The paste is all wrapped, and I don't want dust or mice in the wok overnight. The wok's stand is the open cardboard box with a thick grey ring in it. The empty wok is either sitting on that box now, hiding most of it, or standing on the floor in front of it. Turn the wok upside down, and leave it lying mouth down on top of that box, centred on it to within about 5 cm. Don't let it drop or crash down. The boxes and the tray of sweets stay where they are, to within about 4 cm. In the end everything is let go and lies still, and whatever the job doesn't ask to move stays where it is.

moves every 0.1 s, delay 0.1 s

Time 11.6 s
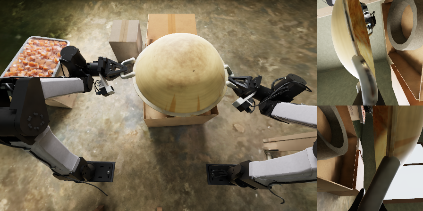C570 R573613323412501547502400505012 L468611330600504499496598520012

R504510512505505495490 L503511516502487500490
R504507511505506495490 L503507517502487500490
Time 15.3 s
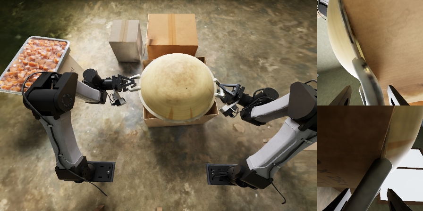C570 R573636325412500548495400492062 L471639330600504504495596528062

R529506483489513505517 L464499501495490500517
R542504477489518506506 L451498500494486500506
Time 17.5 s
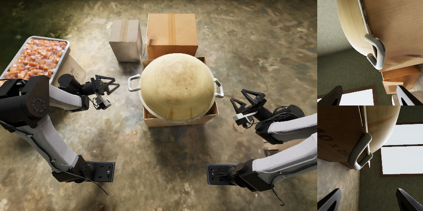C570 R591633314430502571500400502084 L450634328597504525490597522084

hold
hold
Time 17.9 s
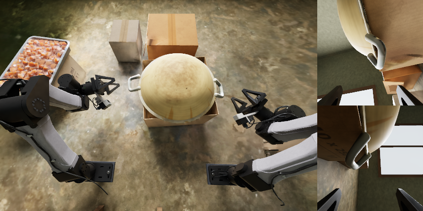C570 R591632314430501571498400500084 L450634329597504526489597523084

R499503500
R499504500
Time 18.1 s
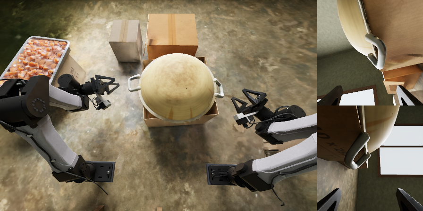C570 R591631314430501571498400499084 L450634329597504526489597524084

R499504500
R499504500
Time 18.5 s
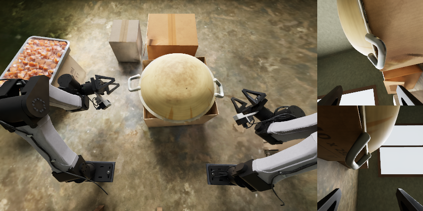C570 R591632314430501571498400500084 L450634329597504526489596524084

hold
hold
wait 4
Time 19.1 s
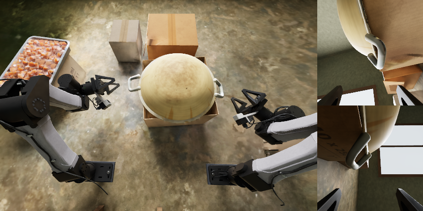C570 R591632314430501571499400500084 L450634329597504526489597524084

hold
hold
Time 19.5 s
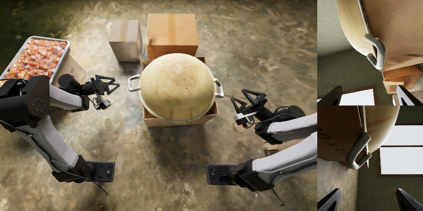C570 R591632314430501571499400500084 L450634328597504526489597524084

hold
hold
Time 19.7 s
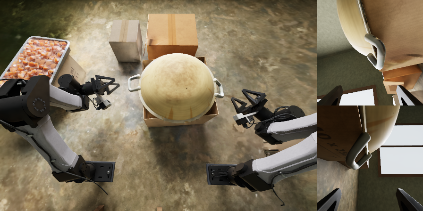C570 R591632314430501571499400500084 L450634328597504526489597524084

done
